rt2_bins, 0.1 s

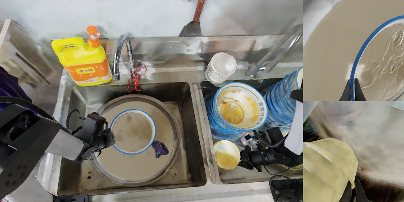R 112 -270 67, -2 60 -80, -49 -70 -52, 5. L 235 254 97, 30 -31 -90, 24 -89 38, 4. Camera 64 119 846, 41 -6 -91, -6 -100 4

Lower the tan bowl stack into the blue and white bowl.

0 129 127 144 128 127 128 255 128 128 128 128 128 128 255
